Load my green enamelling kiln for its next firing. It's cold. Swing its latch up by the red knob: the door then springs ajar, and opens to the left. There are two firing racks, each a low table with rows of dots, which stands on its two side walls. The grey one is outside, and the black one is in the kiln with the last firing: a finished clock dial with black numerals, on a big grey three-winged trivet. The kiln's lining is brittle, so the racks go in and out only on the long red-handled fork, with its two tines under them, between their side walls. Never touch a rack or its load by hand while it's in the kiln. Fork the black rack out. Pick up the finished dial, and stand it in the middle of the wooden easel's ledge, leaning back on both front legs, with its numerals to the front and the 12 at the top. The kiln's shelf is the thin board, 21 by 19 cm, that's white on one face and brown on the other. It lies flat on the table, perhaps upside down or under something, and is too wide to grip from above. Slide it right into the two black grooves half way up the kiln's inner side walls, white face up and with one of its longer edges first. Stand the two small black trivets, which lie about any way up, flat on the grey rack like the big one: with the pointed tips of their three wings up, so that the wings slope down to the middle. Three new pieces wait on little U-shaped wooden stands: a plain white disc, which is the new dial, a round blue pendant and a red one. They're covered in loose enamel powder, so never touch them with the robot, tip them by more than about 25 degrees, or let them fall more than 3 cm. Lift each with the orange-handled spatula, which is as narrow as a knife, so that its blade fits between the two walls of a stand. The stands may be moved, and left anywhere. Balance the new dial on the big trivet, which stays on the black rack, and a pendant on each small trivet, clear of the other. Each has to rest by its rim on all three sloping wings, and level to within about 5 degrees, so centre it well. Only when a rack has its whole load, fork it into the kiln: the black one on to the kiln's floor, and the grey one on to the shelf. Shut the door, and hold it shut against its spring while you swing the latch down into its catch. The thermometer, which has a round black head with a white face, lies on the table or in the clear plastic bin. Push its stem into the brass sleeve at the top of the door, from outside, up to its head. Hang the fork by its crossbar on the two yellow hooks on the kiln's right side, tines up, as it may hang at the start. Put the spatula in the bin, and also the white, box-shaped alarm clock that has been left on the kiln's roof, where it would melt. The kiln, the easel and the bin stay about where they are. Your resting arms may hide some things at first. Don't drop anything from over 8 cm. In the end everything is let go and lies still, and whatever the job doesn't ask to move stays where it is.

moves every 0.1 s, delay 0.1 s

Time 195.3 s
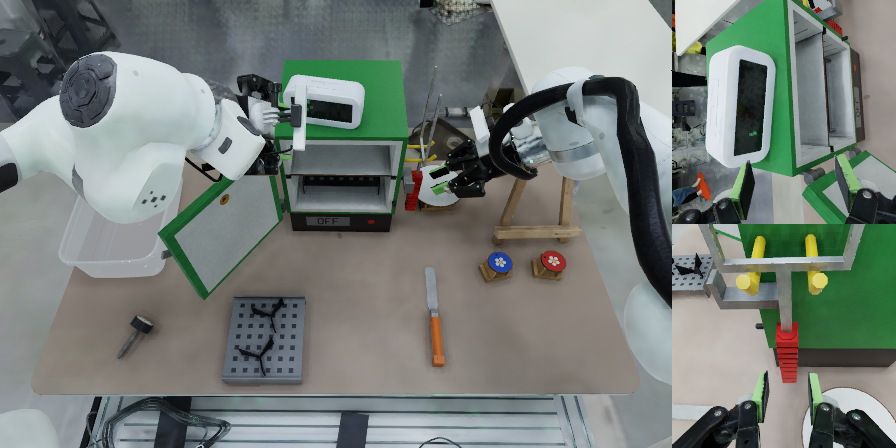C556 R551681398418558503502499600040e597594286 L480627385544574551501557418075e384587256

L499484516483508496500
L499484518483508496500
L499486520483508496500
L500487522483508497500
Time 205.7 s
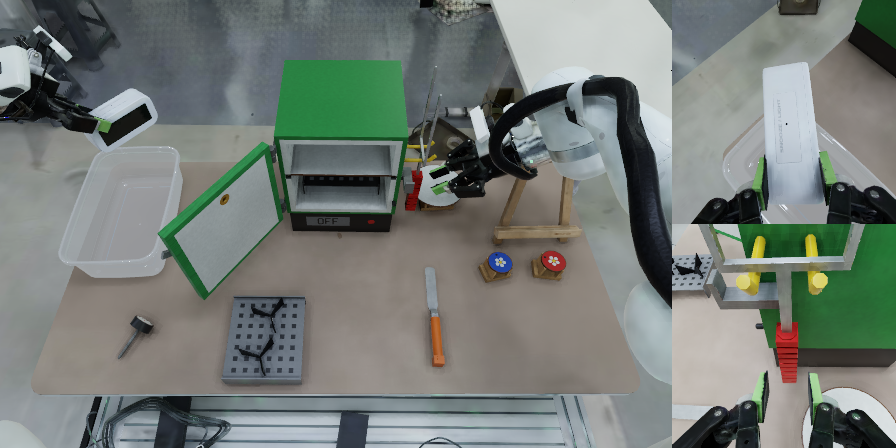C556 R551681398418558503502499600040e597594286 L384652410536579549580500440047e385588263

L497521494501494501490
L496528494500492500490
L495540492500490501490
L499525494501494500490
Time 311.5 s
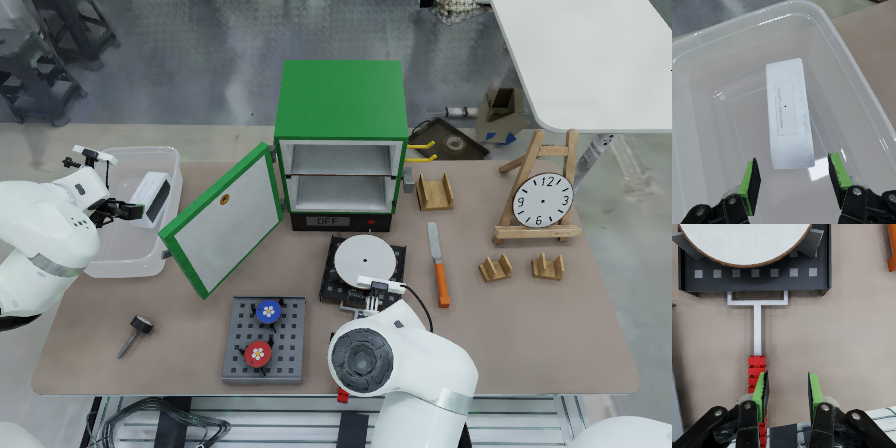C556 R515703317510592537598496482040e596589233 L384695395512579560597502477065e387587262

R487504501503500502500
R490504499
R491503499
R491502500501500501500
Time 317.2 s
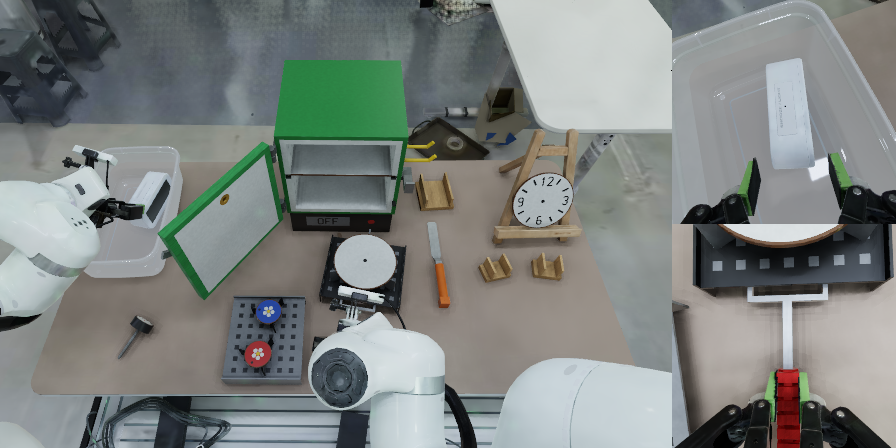C556 R507713321507591541598501482021e588588247 L384695395512579560597502477065e387587262

R502492499
R501491500
R500488500
R500486500500499499490
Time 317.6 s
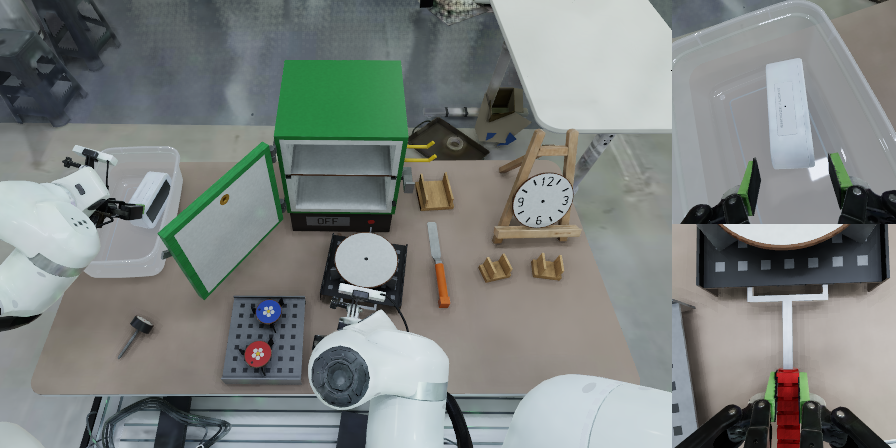C556 R508710320507591541598501482021e590588243 L384695395512579560597502477065e387587262

R497478504500497499490
R494472505500496500490
R490465507500494500490
R490463507500493499490
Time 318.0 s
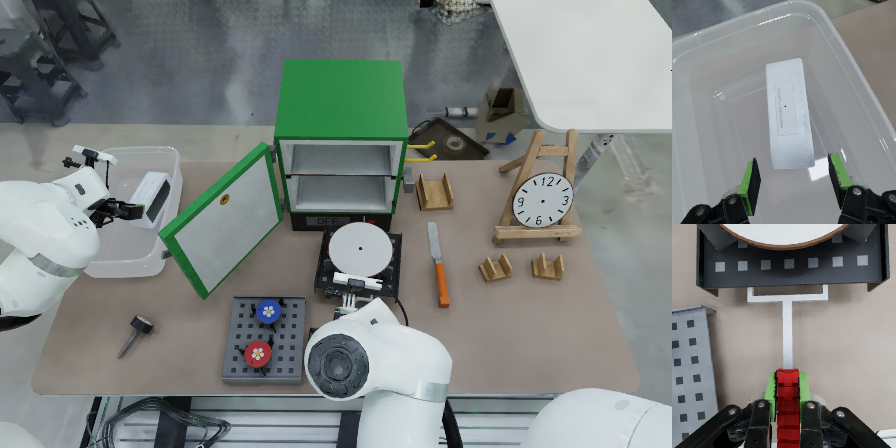C556 R505699322505591542599500488021e592588238 L384695395512579560597502477065e387587262

R490466507500493500490
R493471507500494500490
R496481505500496500490
R497486503
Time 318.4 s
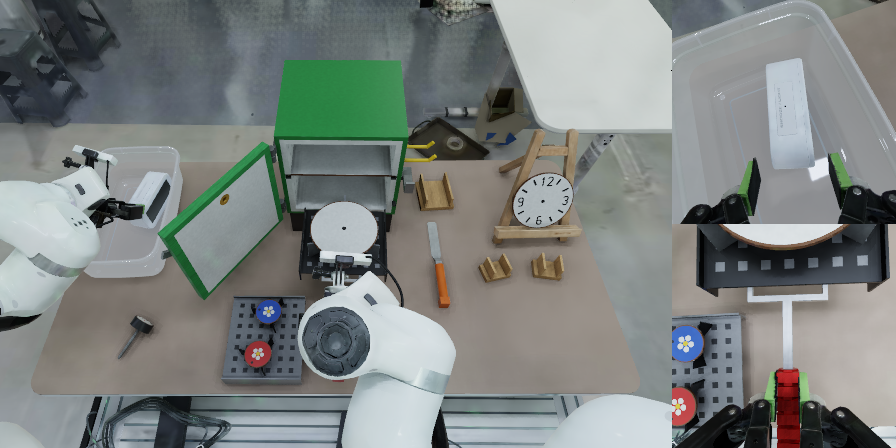C556 R502687325502591542600500497021e595588236 L384695395512579560597502477065e387587262

R498494501
R500498501
hold
hold
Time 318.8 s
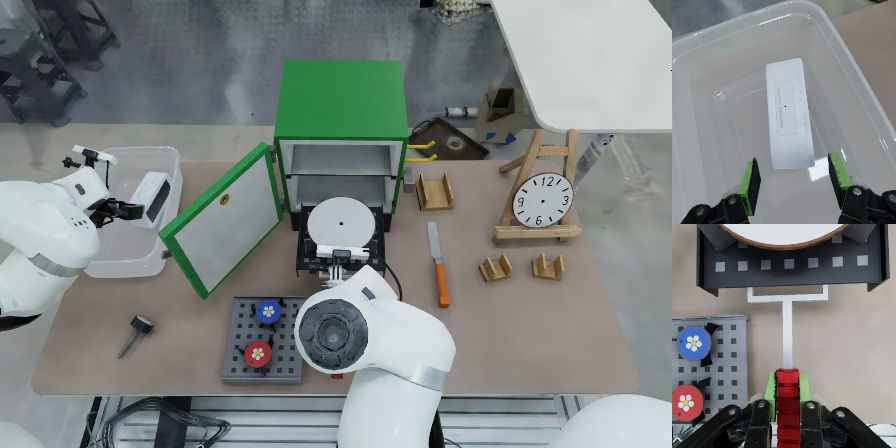C556 R501685325502591542600500497021e595588236 L384695395512579560597502477065e387587262

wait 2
R499500507
R498500513
R498501521
R498502524
R498501530
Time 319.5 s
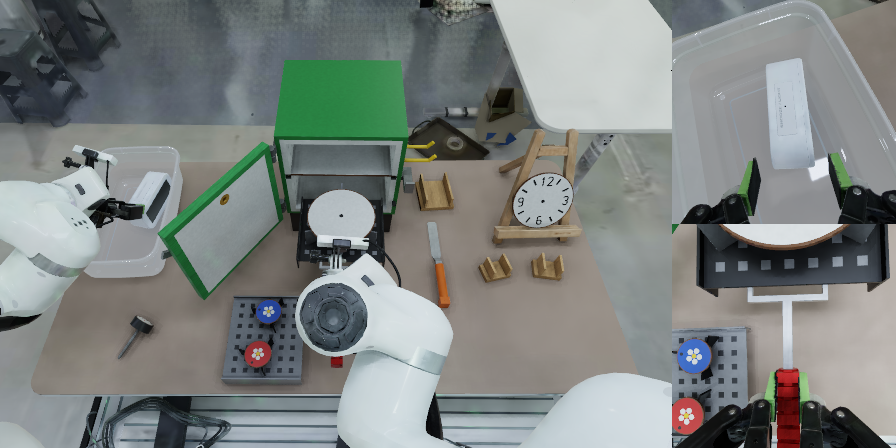C556 R501685332502591542600500497021e593588241 L384695395512579560597502477065e387587262

R498500534
R498500523
R499500522
R499499525
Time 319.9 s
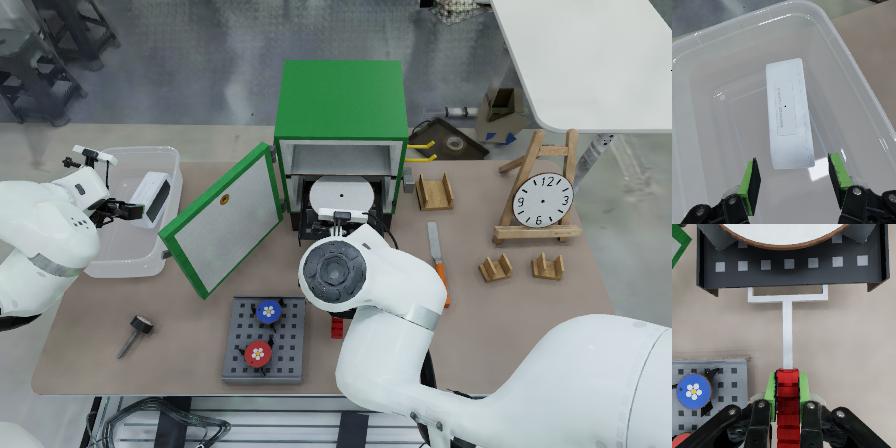C556 R501685343501591542600500497021e591587250 L384695395512579560597502477065e387587262

R499500524
R499502527
R498500527
R499498522
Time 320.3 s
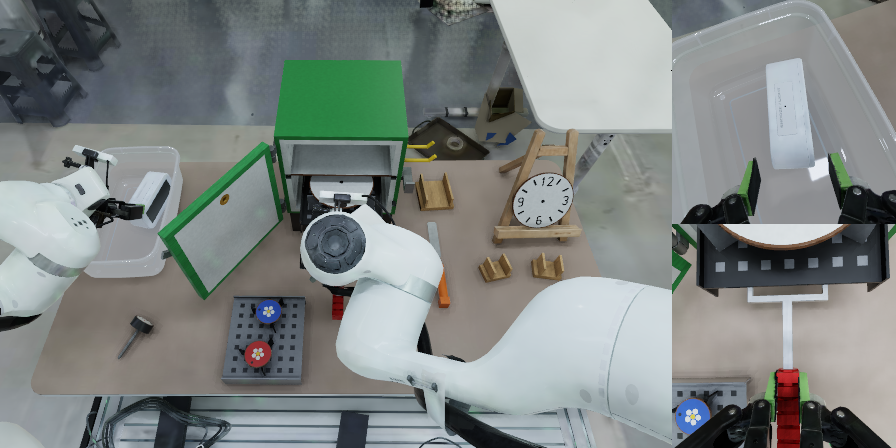C556 R501685354501591542600500497021e590588258 L384695395512579560597502477065e387587262

R499501525
R498501526
R499499523
R499501523
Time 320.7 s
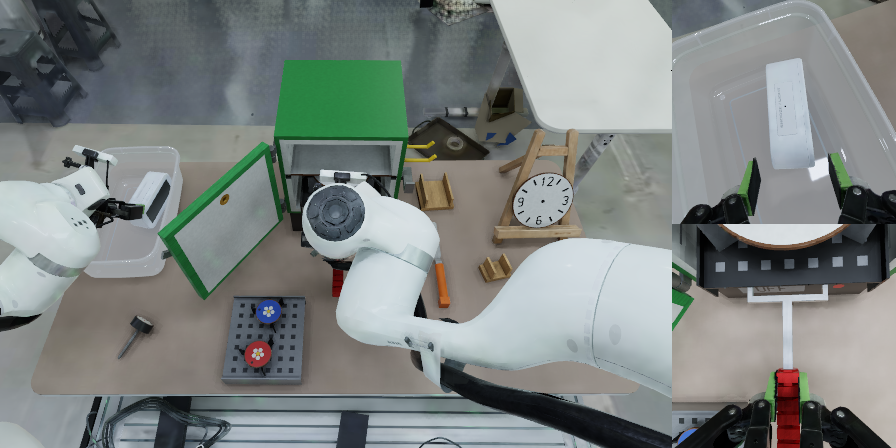C556 R502685365501591542600500497021e590589267 L384695395512579560597502477065e387587262

R498500522
R498499525
R500502522
R498504510
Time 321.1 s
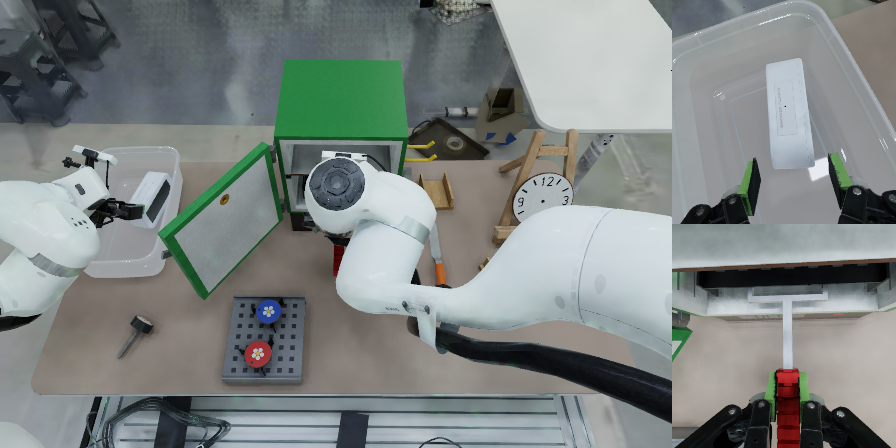C556 R502686374501591542600500497021e589591274 L384695395512579560597502477065e387587262

R498502506
R499506503
R499508502
R498509500
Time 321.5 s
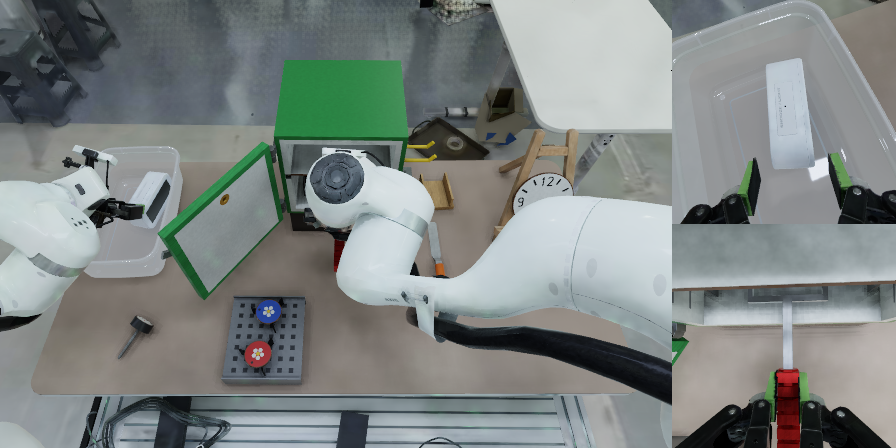C556 R502688376502591541600500497021e589592277 L384695395512579560597502477065e387587262

R498509499
R499508493
R499506487
R499502475
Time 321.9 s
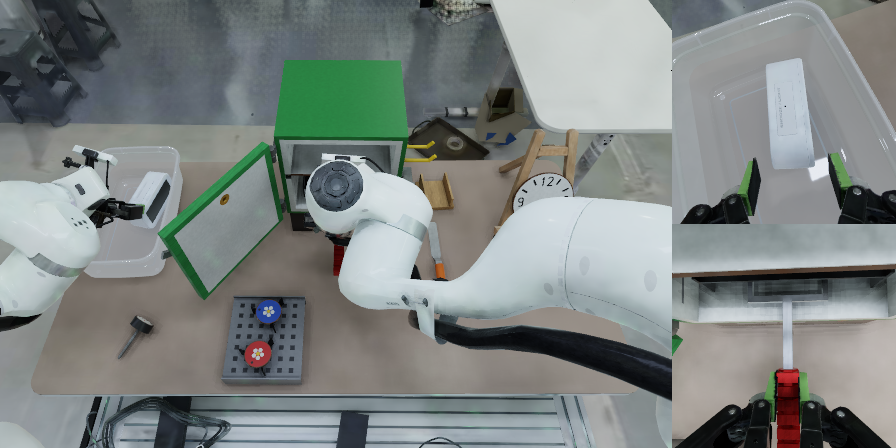C556 R501690374502591542600500497021e589591276 L384695395512579560597502477065e387587262

R500501466
R500501461
R500502462
R500502470
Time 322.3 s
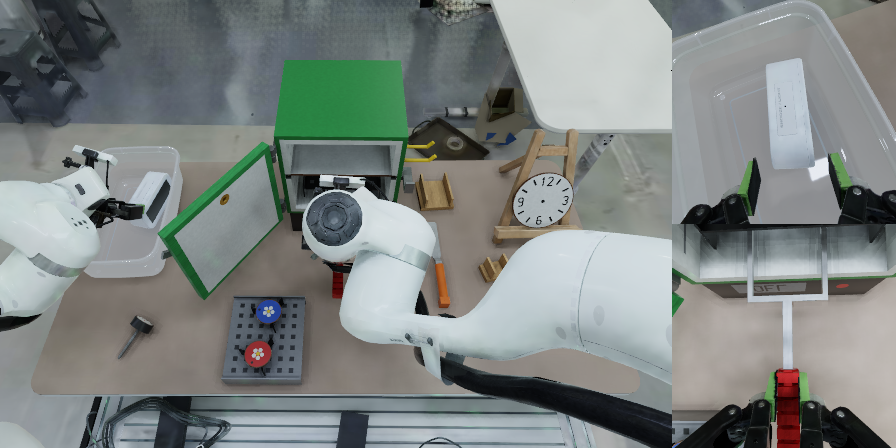C556 R501690359502591542600499497021e589589266 L384695395512579560597502477065e387587262

R500502469
R500502467
R500502468
R500502467
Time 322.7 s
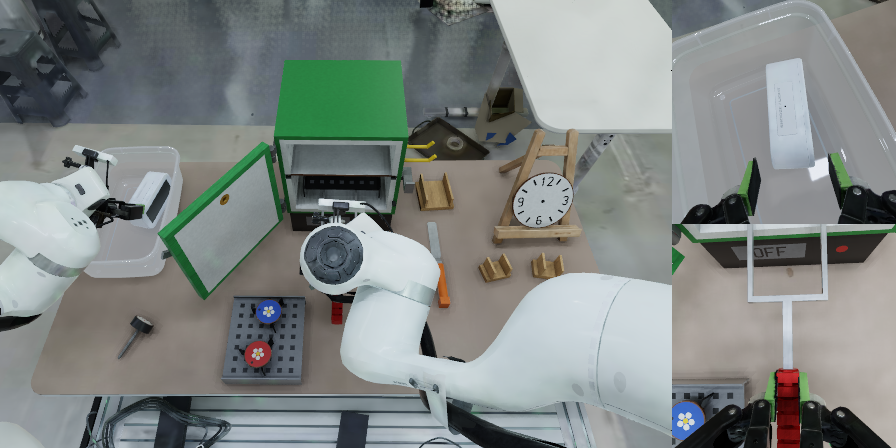C556 R501690346502591542600499497021e590587256 L384695395512579560597502477065e387587262

R500502470
R500502471
R501501483
R501501487
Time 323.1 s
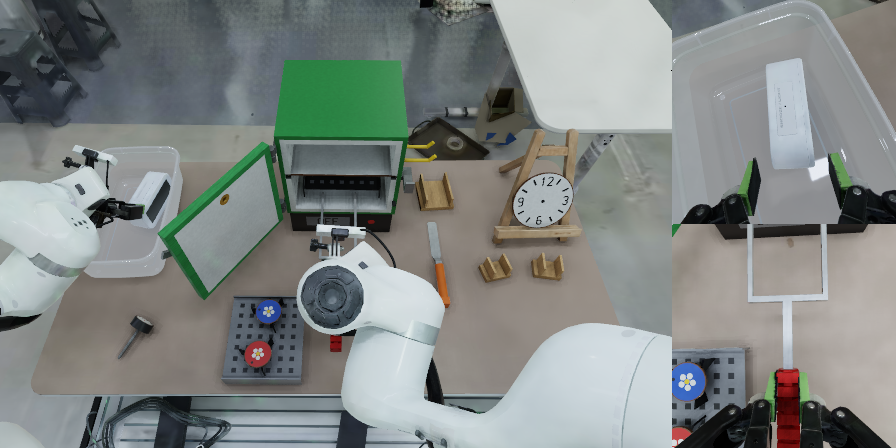C556 R501690336501590543600500497021e592587247 L384695395512579560597502477065e387587262

R500502487
R500502483
R501501486
R501502490
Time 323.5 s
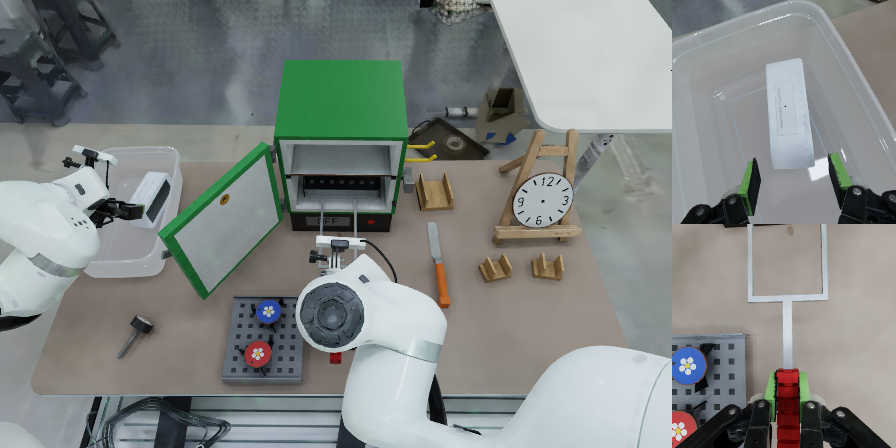C556 R500690331501591542600500497021e593587244 L384695395512579560597502477065e387587262

R501502494
R501501493
R501501492
R500501490
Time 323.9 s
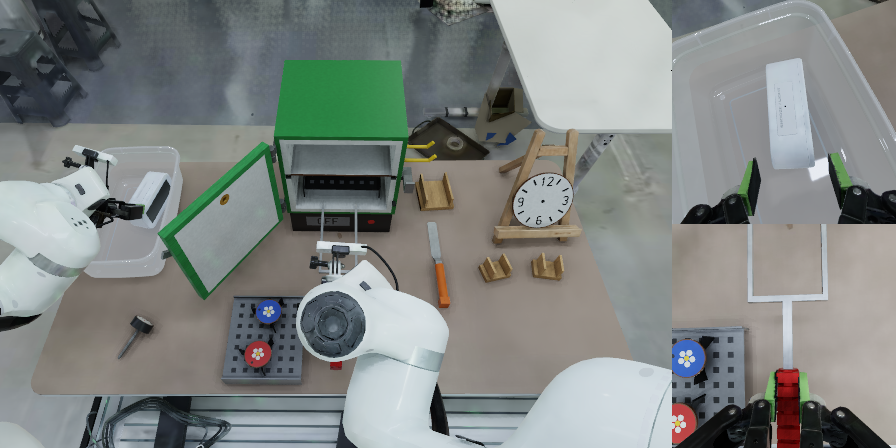C556 R501690329501591542600500497021e593587242 L384695395512579560597502477065e387587262

R500502491
R501502495
R501502498
hold
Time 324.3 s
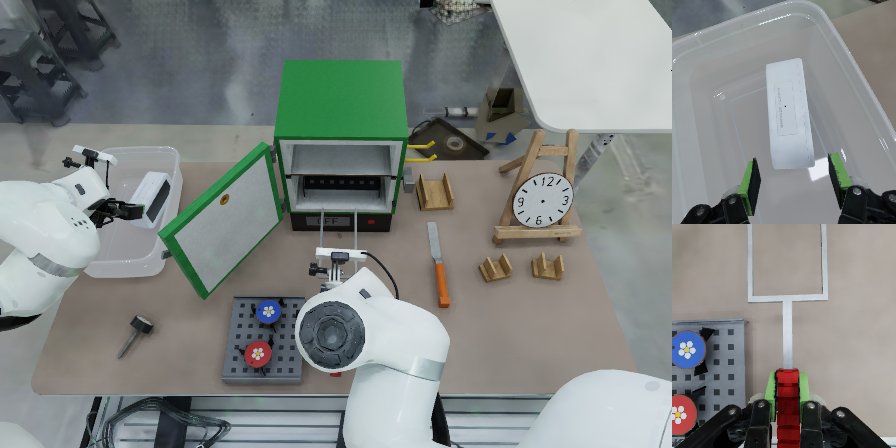C556 R501690327501591542600500497021e594587240 L384695395512579560597502477065e387587262

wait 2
R506502498500496500490
R512502496500493500490
R523503494500489501490
R529504491499485501490
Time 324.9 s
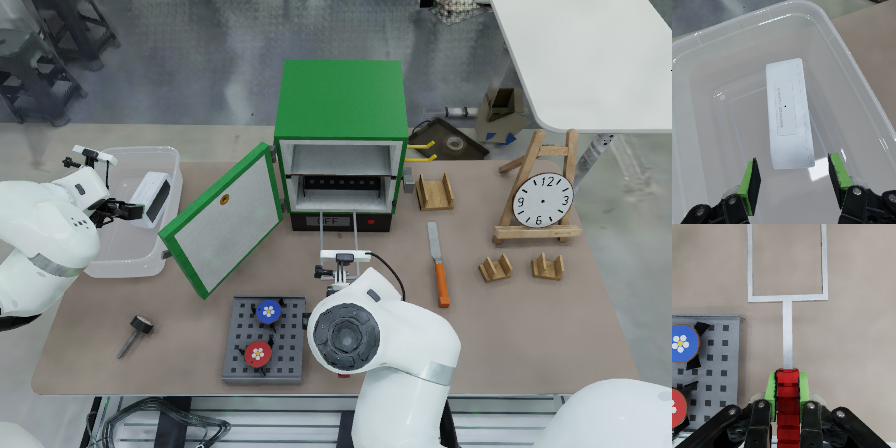C556 R505691326498591542600499507021e598588236 L384695395512579560597502477065e387587262

R534506495499482501490
R535508500499482501490
R520505501499490501490
R519505502499490501490
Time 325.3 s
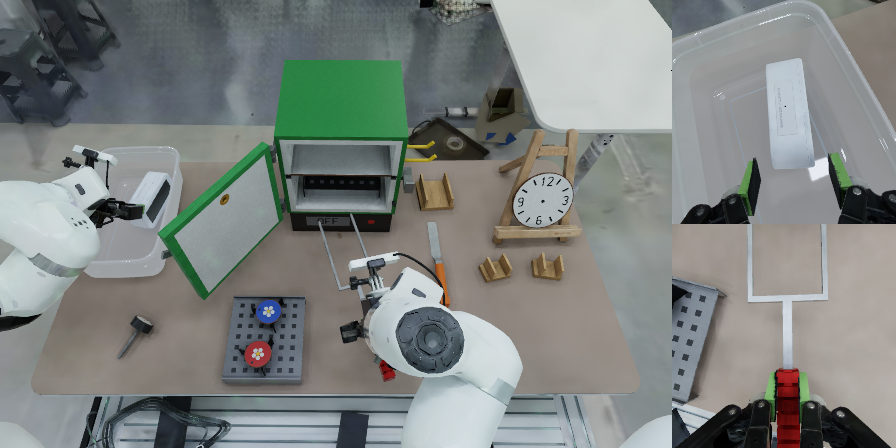C556 R518694325488591540596501528021e608589229 L384695395512579560597502477065e387587262

R523505503500484500490
R524506504500489501490
R522507503500489501490
R520506503500484500490
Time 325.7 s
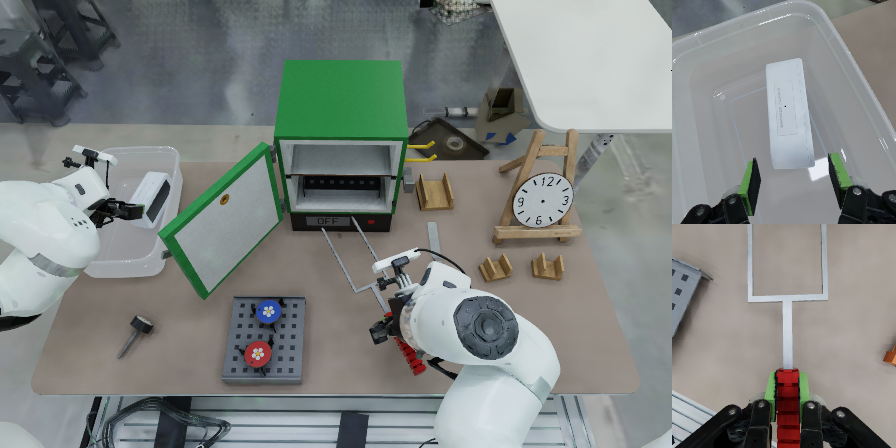C556 R526695326481591538589499546021e616590229 L384695395512579560597502477065e387587262

R530509509499482501490
R529510508499481501490
R522510506499481501490
R522510508499482501490
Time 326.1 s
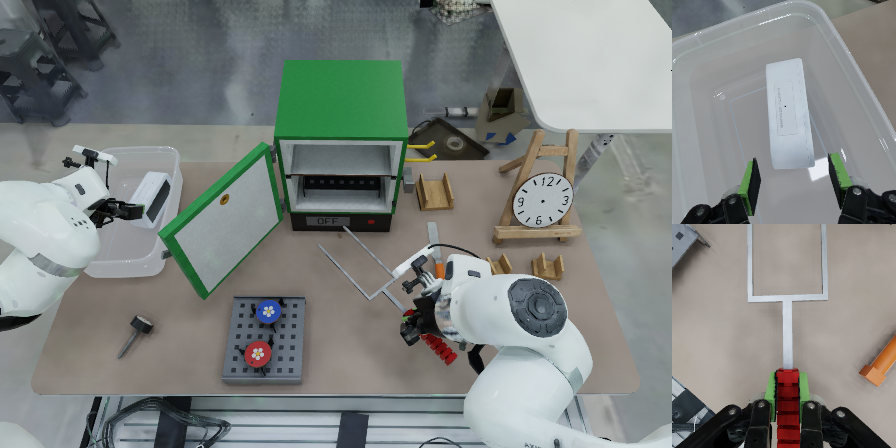C556 R538699330472591530573500568021e625591232 L384695395512579560597502477065e387587262

R521511506500482501490
R518510504500482500490
R514511501500482500490
R513512500500481500490
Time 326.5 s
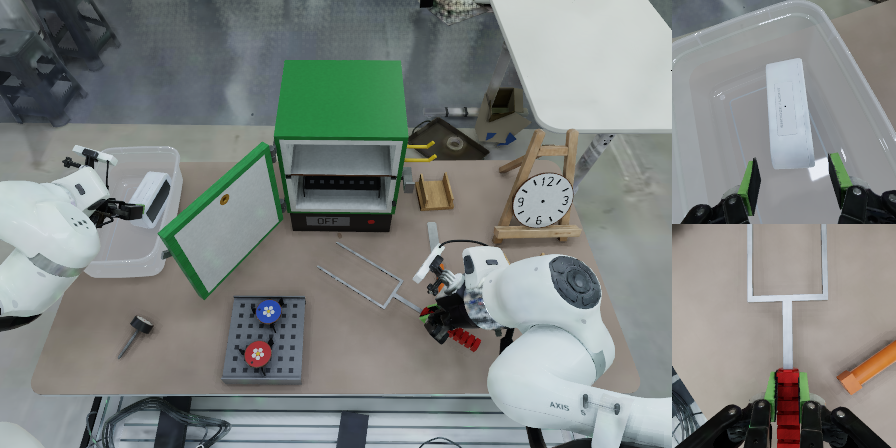C556 R546704332465591522552500585021e633592238 L384695395512579560597502477065e387587262

R510513497499481501490
R509513496499482501490
R505513493500482500490
R502512491500483500490
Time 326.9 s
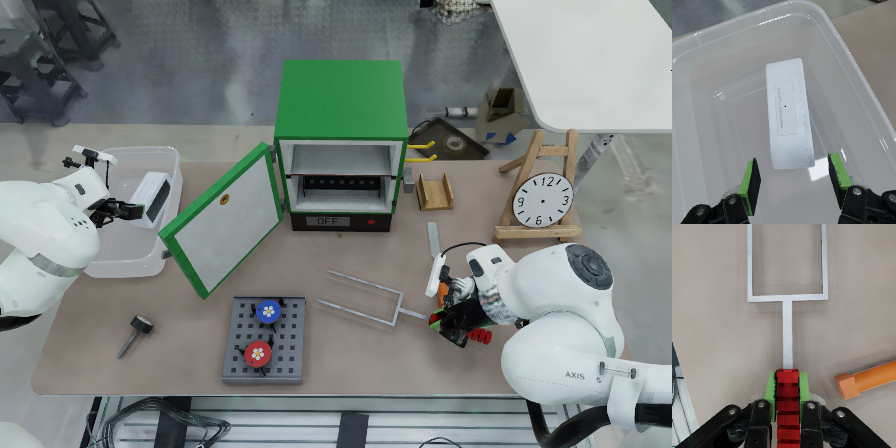C556 R550709330460591511527500596021e638594243 L384695395512579560597502477065e387587262

R501509493500490500490
R500507495500493500490
R498506494500492500490
R497507492499493500490
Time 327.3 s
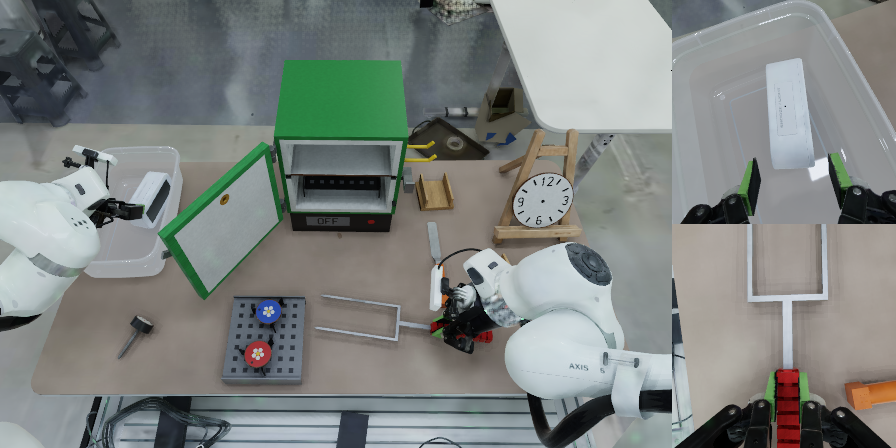C556 R550712327458591505513500599021e640594246 L384695395512579560597502477065e387587262

R498506495500494500490
R499505496500495499490
R499505495500495499490
R498505495500495500490
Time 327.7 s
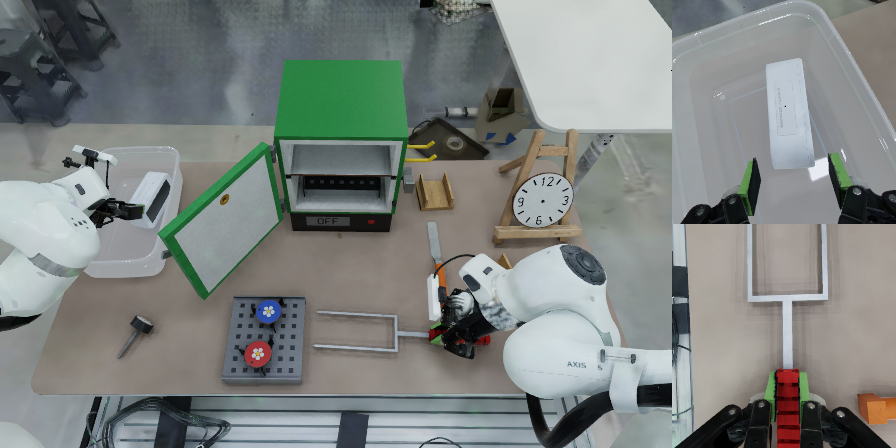C556 R549714325458591502505500600021e641595249 L384695395512579560597502477065e387587262

R499504496500496500490
R500503497
hold
hold
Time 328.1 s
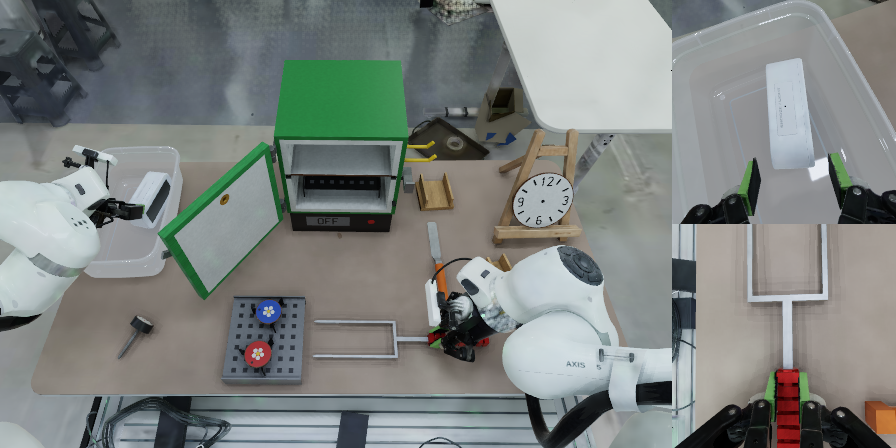C556 R549715324458591501501500600021e641594251 L384695395512579560597502477065e387587262

hold
R493502500
R487502500
R474501500
R468501500
R463500500
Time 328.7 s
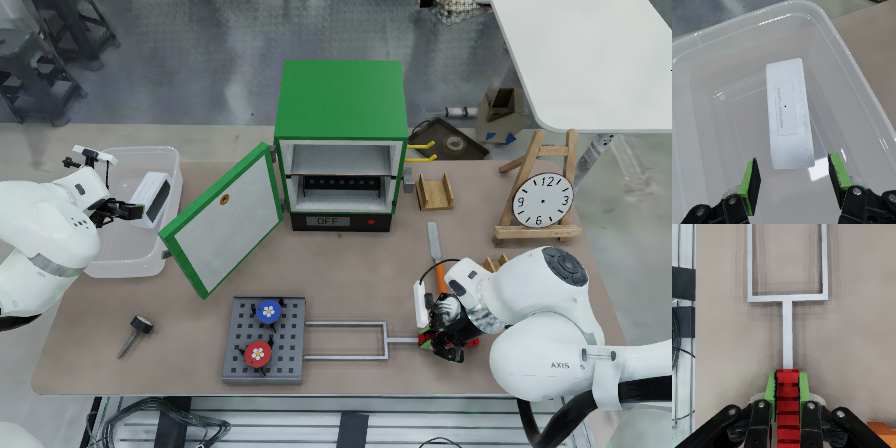C556 R541716324458591501501500600021e636592256 L384695395512579560597502477065e387587262

R464501501
R471500501
R471500501
R468500501
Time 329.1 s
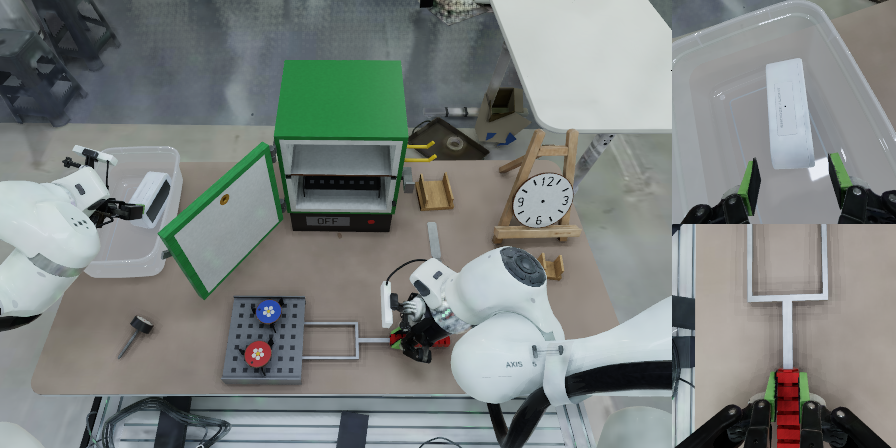C556 R528716324459591501501500600021e625590264 L384695395512579560597502477065e387587262

R468500501
R469502501
R468501501
R478500501
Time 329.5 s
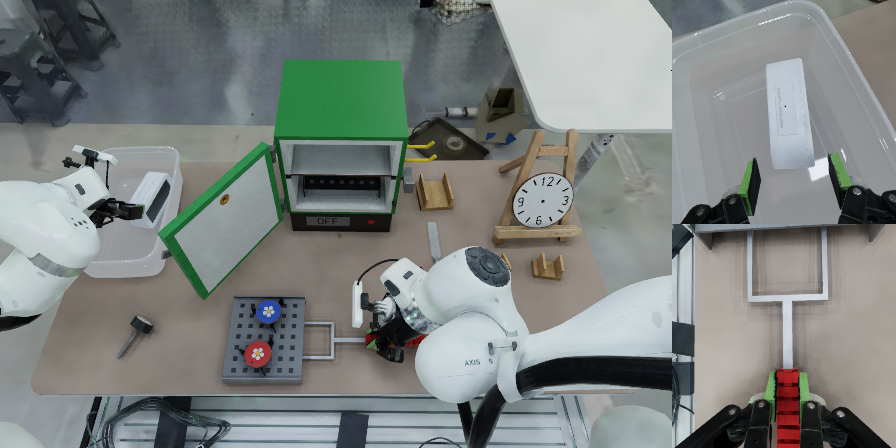C556 R514716324458591500501500600021e615588268 L384695395512579560597502477065e387587262

R483500502
R486500502
R483498500
R486498500
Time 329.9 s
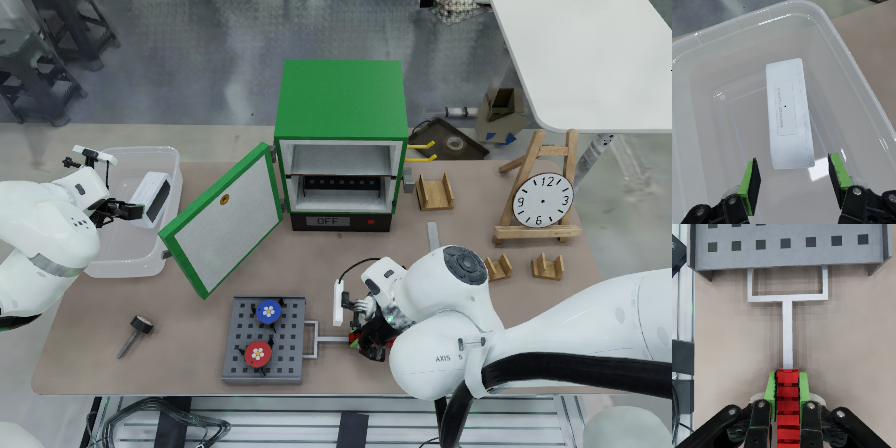C556 R507715324458591501501500600021e608588269 L384695395512579560597502477065e387587262

R495495501
R499490501
R501489500
R501490500
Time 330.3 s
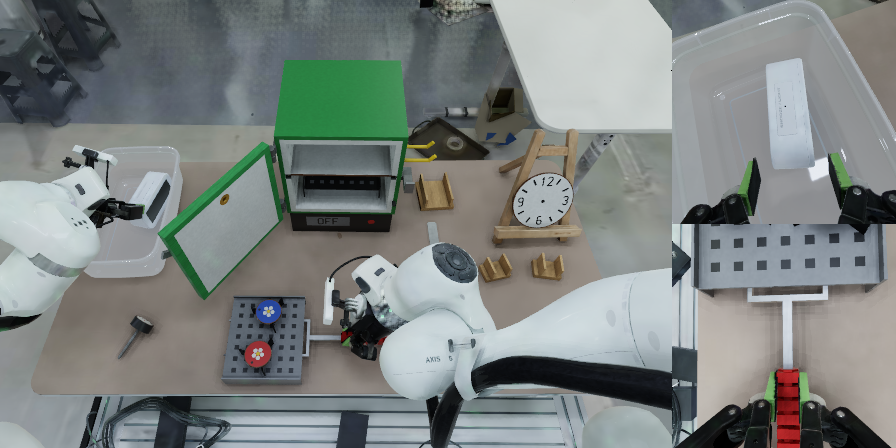C556 R506713324459591501501500600021e607588268 L384695395512579560597502477065e387587262

R501488500
R500484499
R505479496500505500490
R510476493500510500490
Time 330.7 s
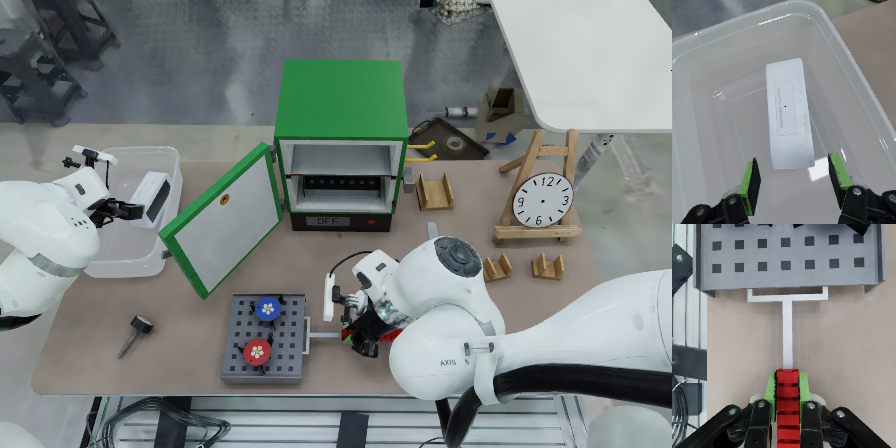C556 R506707324459591501504501600021e614588265 L384695395512579560597502477065e387587262

R514473489500513500490
R516471487500514500490
R515470489501515500490
R514472490501516499490
